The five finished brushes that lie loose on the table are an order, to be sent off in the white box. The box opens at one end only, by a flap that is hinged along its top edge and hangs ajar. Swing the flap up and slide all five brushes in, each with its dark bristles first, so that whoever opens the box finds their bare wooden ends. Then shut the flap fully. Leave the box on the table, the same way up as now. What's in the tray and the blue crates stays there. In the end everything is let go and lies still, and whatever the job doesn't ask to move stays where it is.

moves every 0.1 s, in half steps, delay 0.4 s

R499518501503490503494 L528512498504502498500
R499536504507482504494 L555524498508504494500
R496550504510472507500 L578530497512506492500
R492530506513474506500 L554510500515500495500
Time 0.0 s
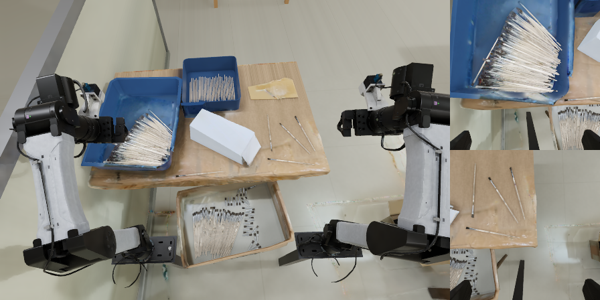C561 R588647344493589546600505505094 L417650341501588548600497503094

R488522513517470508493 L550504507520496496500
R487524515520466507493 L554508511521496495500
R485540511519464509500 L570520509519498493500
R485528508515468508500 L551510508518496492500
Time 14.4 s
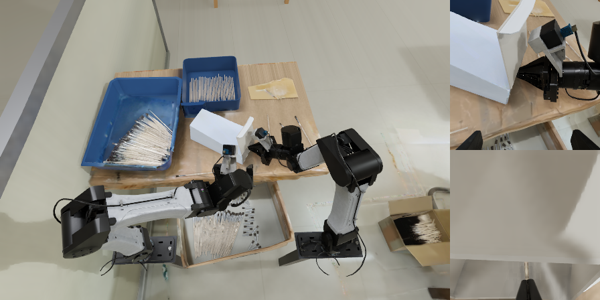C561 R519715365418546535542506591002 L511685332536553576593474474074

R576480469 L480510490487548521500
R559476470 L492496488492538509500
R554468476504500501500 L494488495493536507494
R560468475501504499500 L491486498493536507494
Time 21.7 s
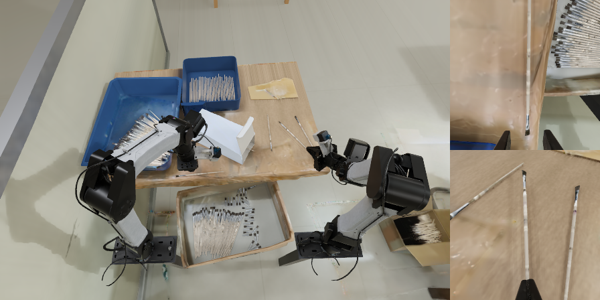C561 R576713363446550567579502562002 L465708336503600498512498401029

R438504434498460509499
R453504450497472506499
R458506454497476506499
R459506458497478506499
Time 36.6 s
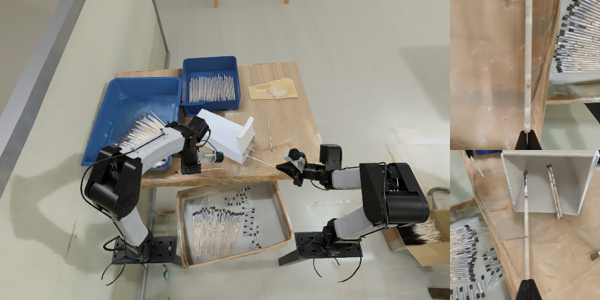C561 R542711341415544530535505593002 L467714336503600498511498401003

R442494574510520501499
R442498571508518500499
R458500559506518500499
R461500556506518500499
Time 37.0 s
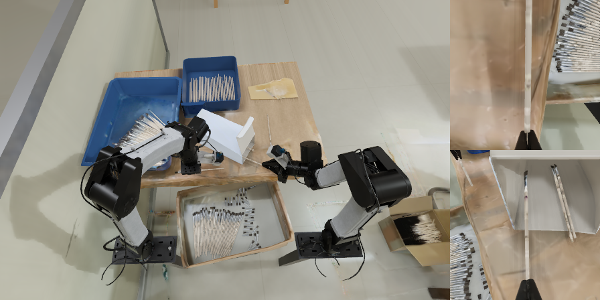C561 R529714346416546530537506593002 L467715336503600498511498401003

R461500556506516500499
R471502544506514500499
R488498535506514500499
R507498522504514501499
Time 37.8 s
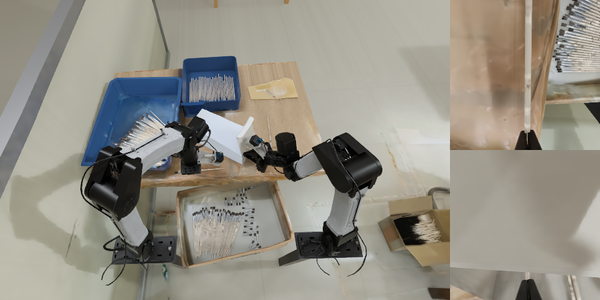C561 R513715357418546533539505592002 L467715336503600498511498401003

R559490483503506500500
R579486463
R557474473
R537468485496504496500
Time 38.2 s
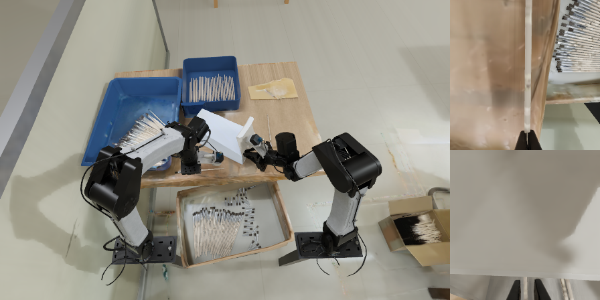C561 R514715358418545536542503591013 L467715336503600498511498401003

R528474493481512488500
R535476497471520482500
R543478503463528478500
R548488506458532475500
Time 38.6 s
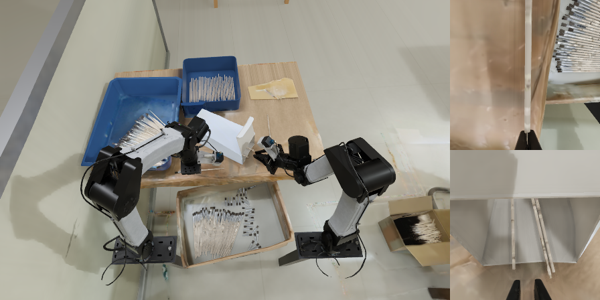C561 R524713356421545541548504588014 L467715336503600498511498401003

R554498497452536473500
R555504498449536473500
R554502500450538474500
R549500509452538473506
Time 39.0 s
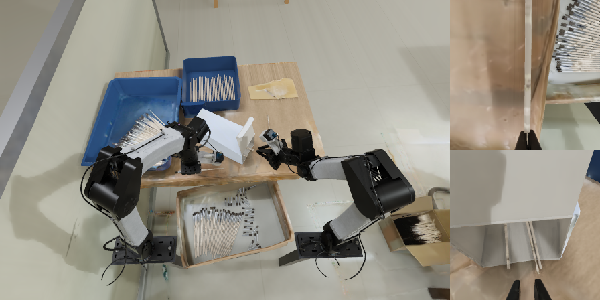C561 R527706358427553543555507583014 L467715336503600498511498401003

R546500512452538473506
R542502516452538473505
R542512513449538473500
R541514508449538473500
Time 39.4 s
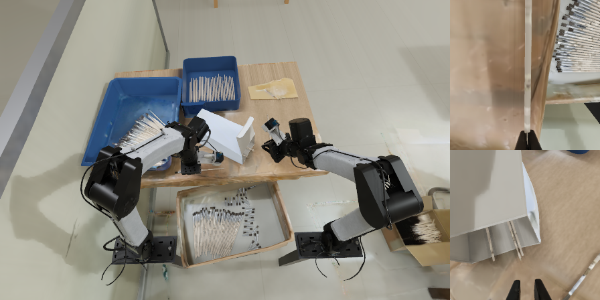C561 R532704362441569543569515571015 L467715336503600498511498401003

R540510506450536472500
R536510502453534474505 L530496503507500501498
R533512500455530476505 L561494507516502501498
R529514488459526477500 L574492510520502502498
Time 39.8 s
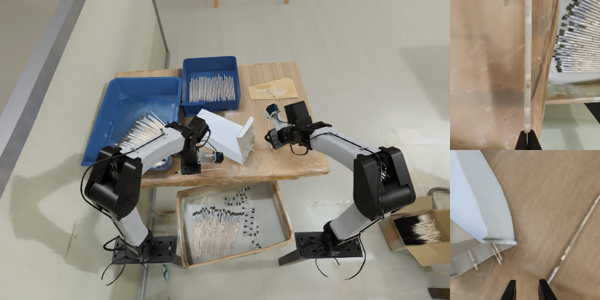C561 R536700370456581539582519554020 L467715336503600498511498401003

R525518490461524478500 L582490520526500501498
R522518490461526478500 L582488531528496501498
R517516493464524481500 L578492533527494503498
R515518492465524479500 L582498528527494503498
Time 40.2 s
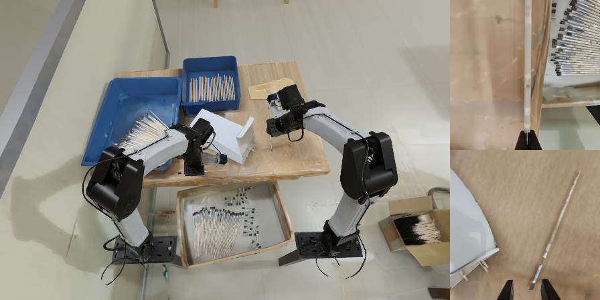C561 R539700377470590530591518537025 L471715334503600500507500400003

R515516489465522479500 L579504523524494503498
R515516489465522479500 L575506521523494504498
R516512479471516485500 L552506523519494503498
R517510475472514486500 L544506523517494502498
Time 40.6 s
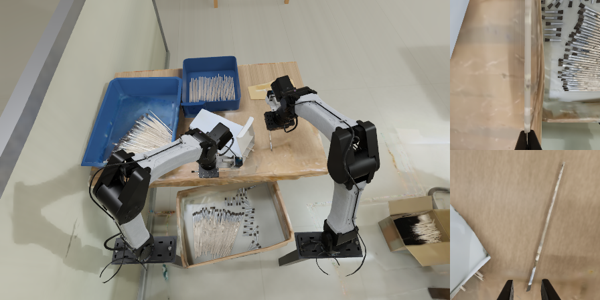C561 R539702382479596520596516523025 L484712335504599512504511401003

R518508471472512486500 L538506521514494502498
R513506482477510487500 L541506518514494502498
R515508481479508487500 L541506518514496502498
R516508474479506487500 L535508515511496502498
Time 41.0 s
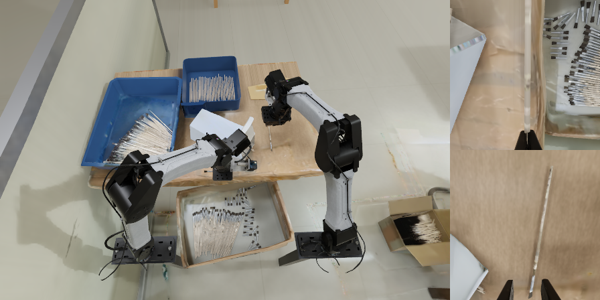C561 R539704386486598513599512512025 L495712334504598520501520402003

R514506475481506488500 L531508517511496502498
R513506477481506488500 L528508520510496501498
R512506478482506490500 L528508517510496501498
R512506478482504490500 L528508517510496501498
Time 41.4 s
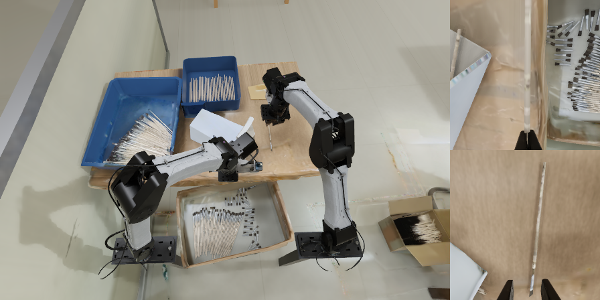C561 R540705387489599508599510506025 L499712334503597524501524403003

R511506475482504490500 L525508517509496502498
R513504474484502491500 L521508516507496501498
R513502471485500492500 L515508516507496501498
R513502471487500494500 L509508516507494501498
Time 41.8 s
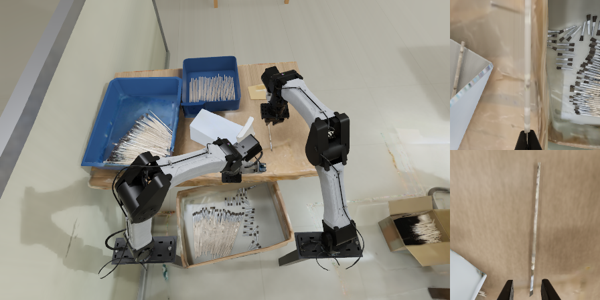C561 R540705388492600505600508502025 L502713334504596526500526404003

R510502474488498492500 L509508516506494503498
R511502475490498493500 L511508515506496503498
R509500478491498495500 L511508515504496501498
R506502484493500496500 L508508512
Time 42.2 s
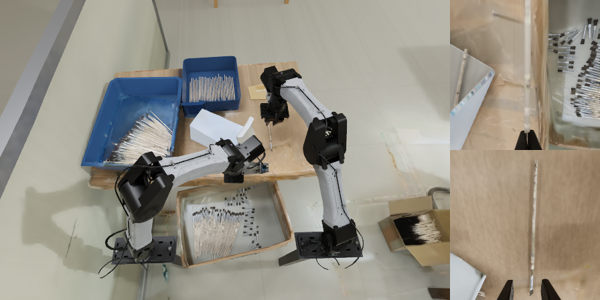C561 R540706388493600502600507501025 L504712334504596528500528404003

R504500490 L505504510
R501500496 L503500505
L503498505
hold
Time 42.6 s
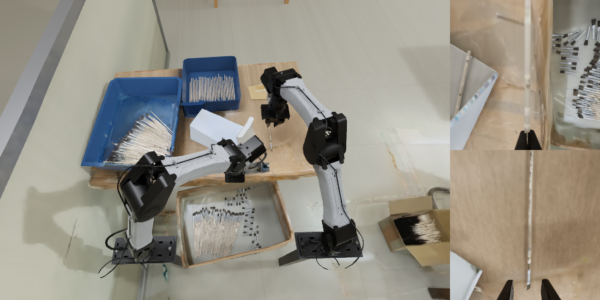C561 R541706386495600499600505501025 L505713335503596529501529404003

hold
hold
hold
hold
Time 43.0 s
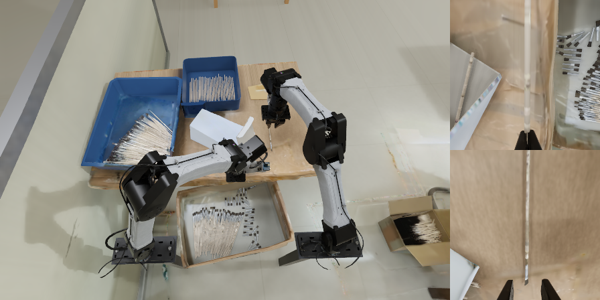C561 R542706385496600497600504501025 L505713336502595530502530405003

hold
R500518500 L529500494503504500498
R501534501 L559502491506508500498
R501548501 L580502488508512500498
R500552503 L586502488510516501498
R500552508 L581500497509518502498
R499550510 L570500503509518502498
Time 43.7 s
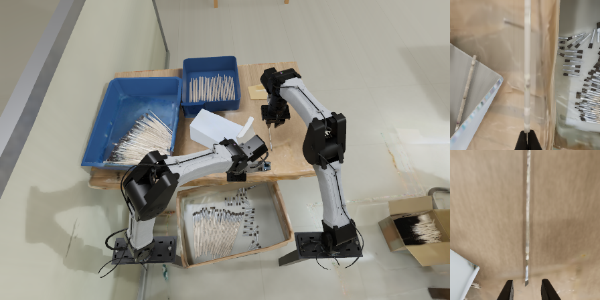C561 R542707385496600497600504501025 L507714337503595531501531405003

R498538514507502504500 L566502516507524504498
R498528517510502504500 L564506525507530504498
R497520516510500504500 L557506527506530505498
R500520508504500501500 L548510540506534505498
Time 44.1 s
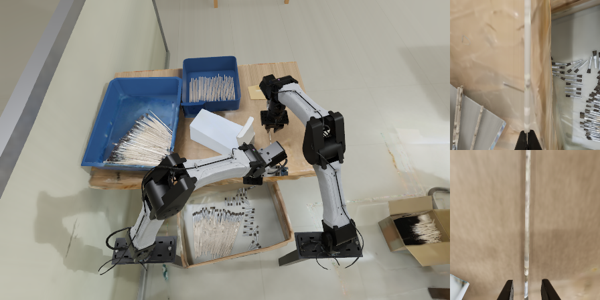C561 R542714384496600496600504501025 L523714336508593535494535407003

R502518504501500501500 L542512551503536505498
R503518500 L532510545502530504498
R505526494496500499500 L507516555497526503498
R508534488493500499500 L485520556496524504498
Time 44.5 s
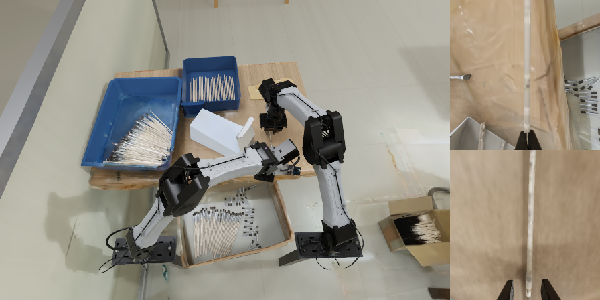C561 R541719385496600498600504501025 L534715340513592538483539410003

R509540484490500496500 L472524550496520502498
R509542481490500496500 L464528543497516500498
R510544480487500496500 L470534524497514500498
R511552475486500495500 L474534509496512499498
